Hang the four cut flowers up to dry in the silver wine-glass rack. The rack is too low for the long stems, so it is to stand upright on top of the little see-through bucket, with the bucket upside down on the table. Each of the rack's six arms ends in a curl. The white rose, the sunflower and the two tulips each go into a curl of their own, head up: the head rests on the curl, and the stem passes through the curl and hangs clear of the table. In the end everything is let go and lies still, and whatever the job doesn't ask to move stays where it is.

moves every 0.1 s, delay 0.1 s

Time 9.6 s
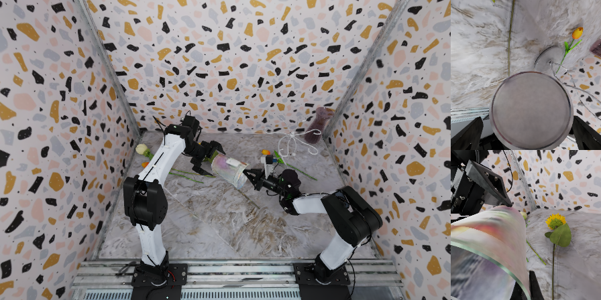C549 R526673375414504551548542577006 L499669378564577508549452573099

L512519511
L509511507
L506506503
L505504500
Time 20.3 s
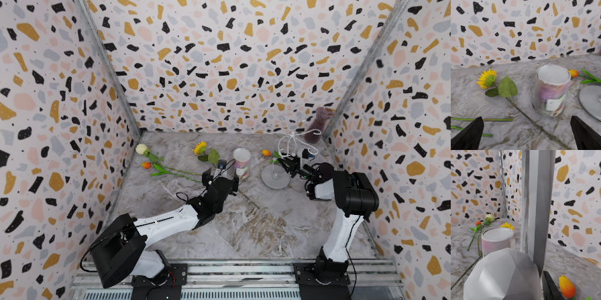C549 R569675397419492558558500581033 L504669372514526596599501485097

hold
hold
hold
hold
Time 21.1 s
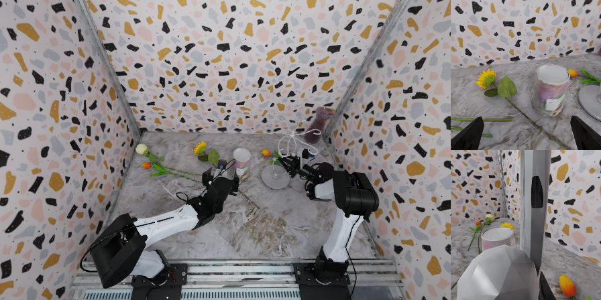C549 R569676397419492558558501581022 L504669372515526595599501484097

hold
hold
R500500500500500500491
R500500500501500500491
R500500500500500500495
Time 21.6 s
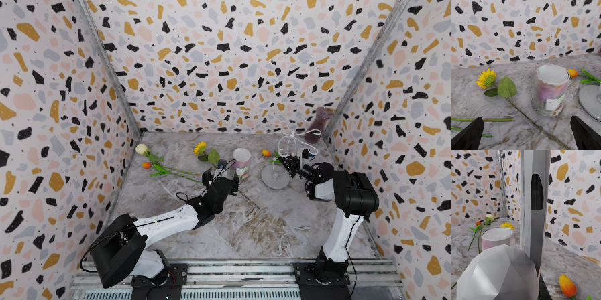C549 R569676397419492558558501581015 L504669372515526595599501484097

hold
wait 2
R500500500501500500494
R500500500500500500494
R500500500500500500490
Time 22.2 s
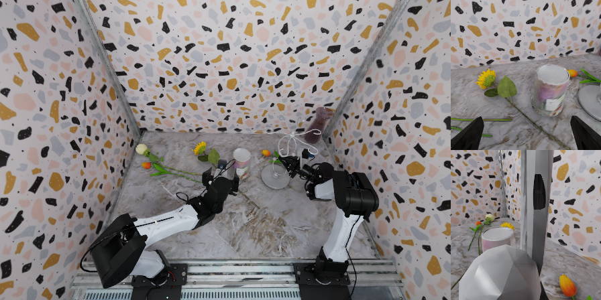C549 R569676397419492558558501582012 L504669372515526595599501484097

R500500500501500500495
R500500500500500500495
R500500500500500500495
hold
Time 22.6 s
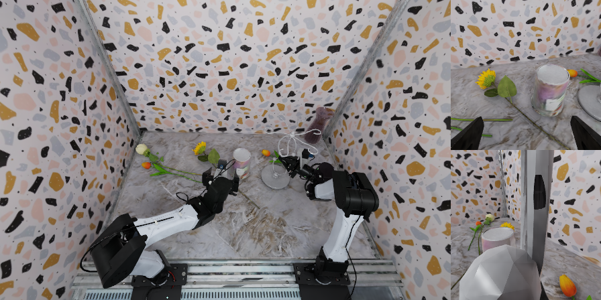C549 R569676397419492558558501582012 L504669372515526595599501484097

R500487500
R501474500
R501446499
R501418499
R501393498505499500490
R501376498510499499490
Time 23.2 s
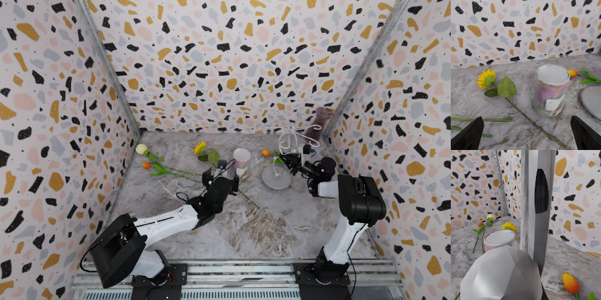C549 R569669397419498558558509581012 L504669372515526595599501484097

R500375495511499499490
R500382493508500500490
R491391492505500500490
R482393493504500500490
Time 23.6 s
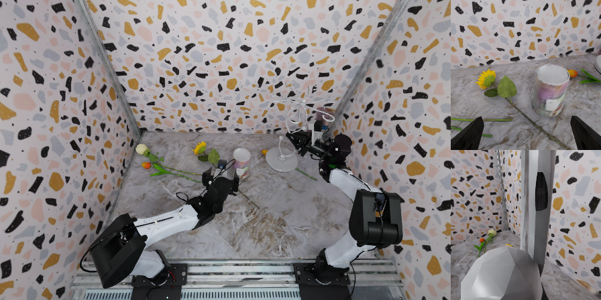C549 R569637400419495558558504582012 L504669372515526595599501484097

R465404495504502500490
R450413495506504500490
R438435498507506500490
R435453503507508501490
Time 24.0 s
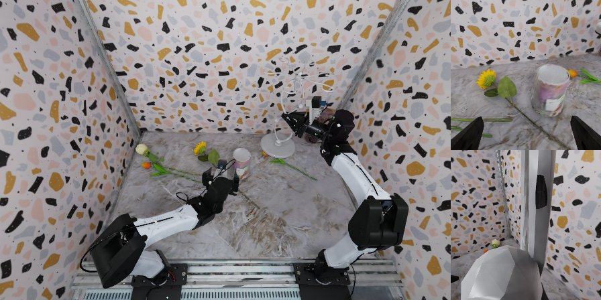C549 R553613401418497557557506582012 L504669372515526595599501484097

R437470511507510501490
R440480517508511501490
R454486515510512502490
R467483510514511503490
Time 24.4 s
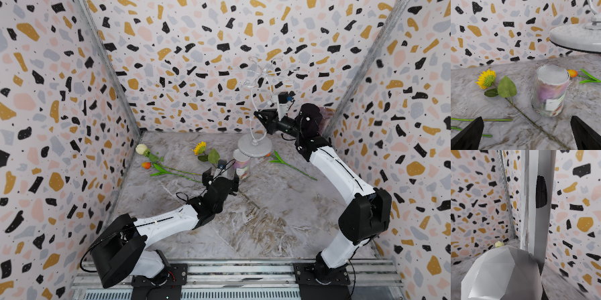C549 R528621406420505559560509580012 L504669372515526595599501484097

R486481503517508505490
R499482499519507507490
R506471497519505508490
R506458495520503508490
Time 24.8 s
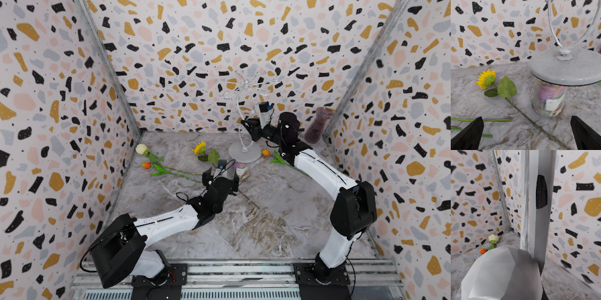C549 R522633408424510564565509576012 L504669372515526595599501484097

R505440493521501509490
R504432491523499510490
R503434490522499510490
R503436489521498509490
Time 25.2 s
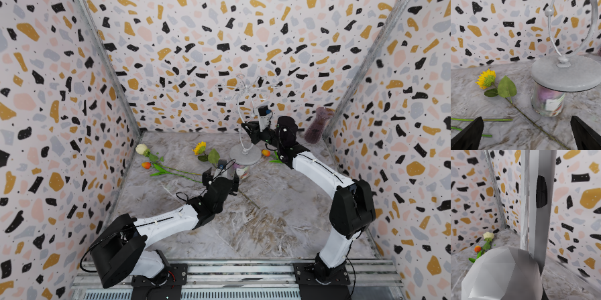C549 R523636409426510566567509574012 L504669372515526595599501484097

R502440489520499509490
R503445489517499508490
R503449489515499507490
R503457491513499506490
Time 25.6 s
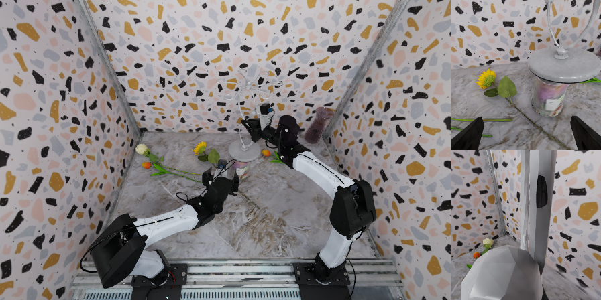C549 R523629408425502566566505575012 L504669372515526595599501484097

R501468493510499504490
R500481498507499503490
R499493501
R499501502
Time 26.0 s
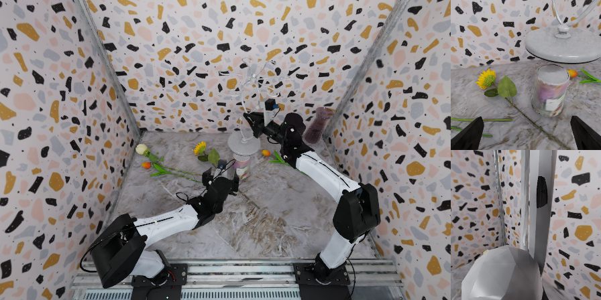C549 R524620406424492565565500576012 L504669372515526595599501484097

R499505503
R500506503
R500506503
R500506503
R500506503
R500506503
R500505503
R500505503
R499519503 L480508508495493493460
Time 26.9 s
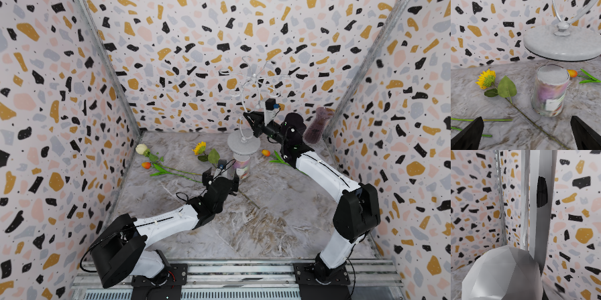C549 R523619406424492564565500576012 L504669372515526595599501484097

R499534503 L459516516490485486460
R500547503 L442525521486479481462
R499562503496501499490 L438532519483478479483
R499557504496501498490 L442537516481479478491
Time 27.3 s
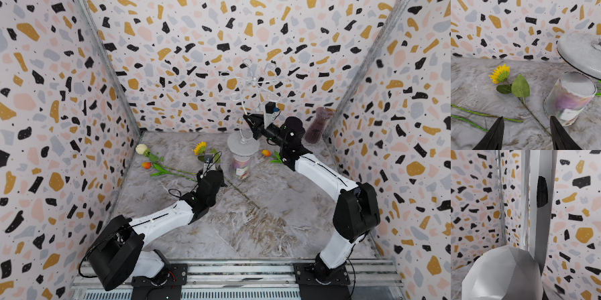C549 R524624406424490564565499576012 L490671379503530595599487502046

R499546503497501499490 L443538514480479477500
R500530501 L445538514479479476500
R500520499 L446541514478480476500
R501517499 L447547513477480476500
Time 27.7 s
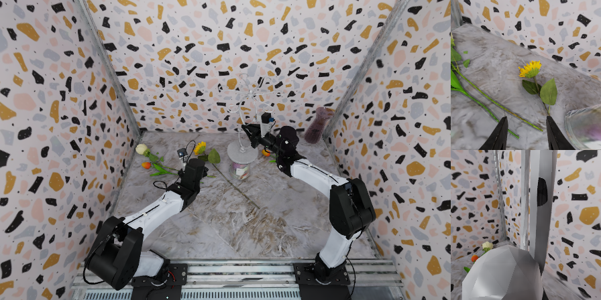C549 R523636407424493565565501576012 L469676386487544589589466529042

R500520499 L447549511476481476500
R500526500 L449549510477481475500
R500530501497501499490 L449547510477480475500
R500531501497501498490 L451547510477480474500
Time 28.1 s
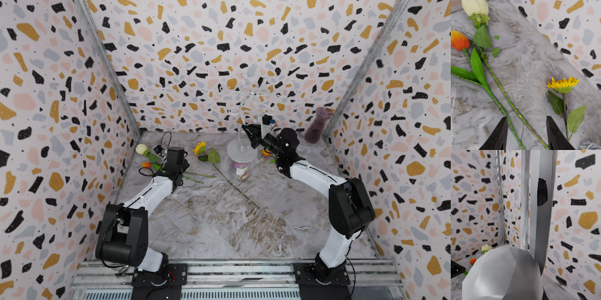C549 R524636406424490564565499576012 L447685394480562576569454556042

R500530501496501498490 L451546509477480474500
R500526500497501499490 L452547506477480473500
R500524500497501499490 L452548504476480473500
R501522500498501499540 L473540496480487480500
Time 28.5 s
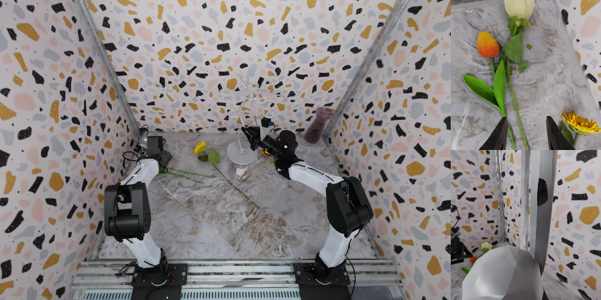C549 R523640407424491564565500576012 L427693402480576561542450576042

R501521500497501499540 L494533488484493486500
R500525500495501498537 L511526481488499491500
R499540503488501495510 L514521484490501494500
R498547504485501493505 L511519487492501496500
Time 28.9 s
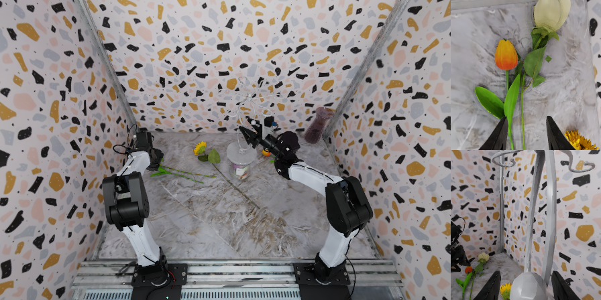C549 R524632406425479563565494576057 L420698403484583553528453584042

R498550505483501493500 L509518488492501496500
R498551505483501493500 L507516490493500497500
R499547505484501493500 L505515492494500498500
R506539501486500494500 L502511495496500499500
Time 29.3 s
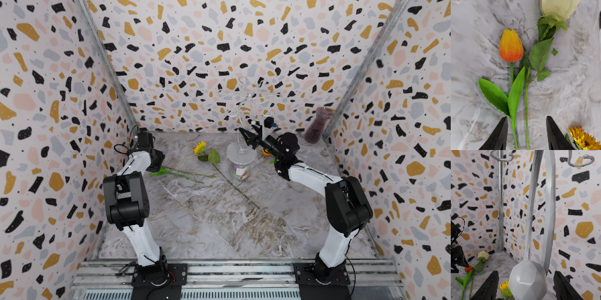C549 R524637406425483564566496575059 L422701401487587548527457586042

R512529496490500495500 L501505497
R521520485493499496500 L500501499
R529507476496499498500
R533496470
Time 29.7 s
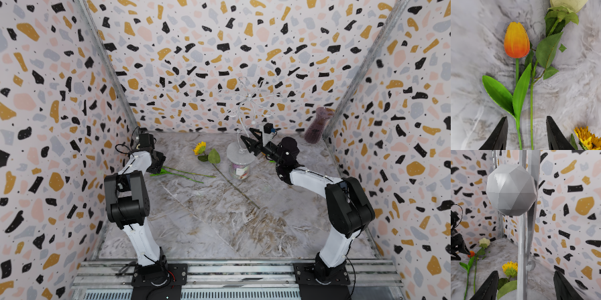C549 R530647403426493567567501574059 L422702400487588546527458587042

R531492467
R538506476496497494483
R547522485491496488483
R548541504484496480490
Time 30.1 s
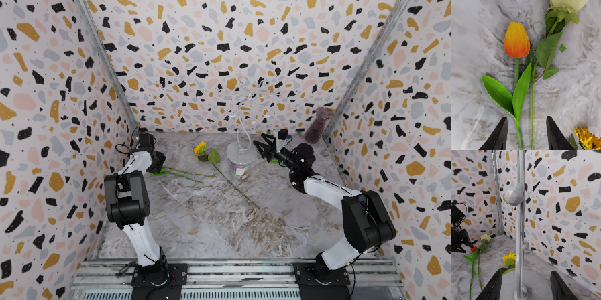C549 R544645396427494568568499573043 L422702400487588546527458587042

R543558515478495475500
R533567522473493472500
R530570525472492472500
R531577523469492472500
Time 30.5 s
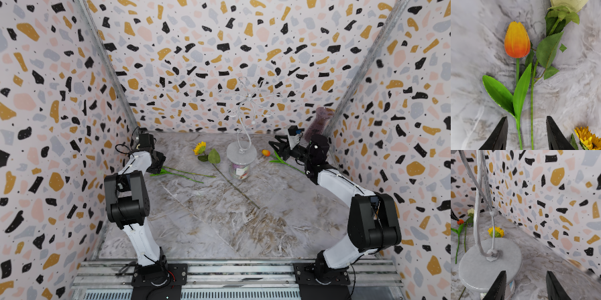C549 R559656406431523568569493572043 L422702400487588546527458587042

R532581518468492472500
R531579513467491472500
R532576510468492472500
R533574505468493472500
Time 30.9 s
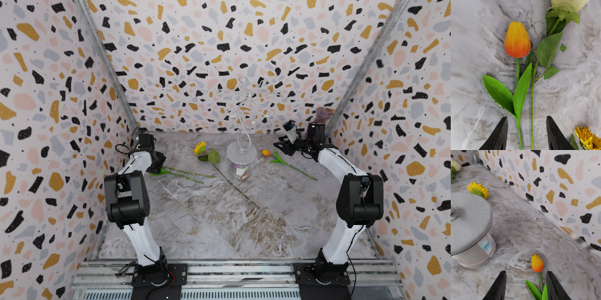C549 R570674419440556557565492576043 L422702400487588546527458587042

R534574500467494472500
R532573496467495472500
R531572493467495471500
R522554483473496480500
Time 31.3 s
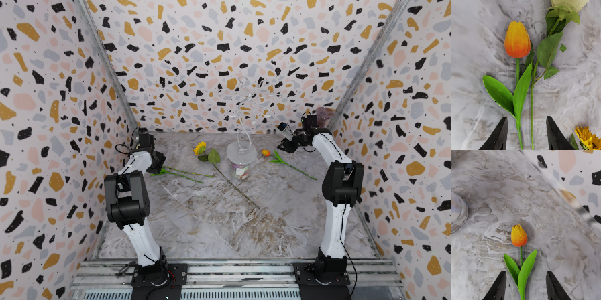C549 R579692428458581541561491579043 L422702400487588546527458587042

R512537475479497488500
R505520469483497495500
R500509478489497498500
R498506484492497500500
